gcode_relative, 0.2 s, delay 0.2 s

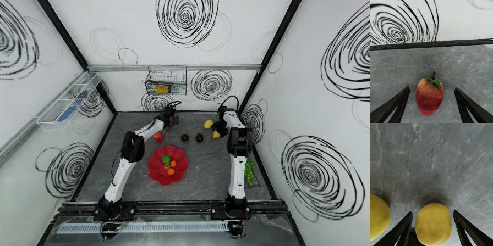R 480 -319 27, 4 7 -100, -81 -58 -8, 77. L 608 42 57, 73 -5 -68, -7 -100 0, 81. Camera -57 -60 799, 64 -1 -77, -1 -100 0

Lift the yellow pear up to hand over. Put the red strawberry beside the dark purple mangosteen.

T1 G91 G1 X0.3 Y0.0 Z0.1 A0.1 B0.1 C-0.2 S36.4
T2 G91 G1 X-0.7 Y0.8 Z-2.8 A0.1 B0.6 C0.1 S41.5
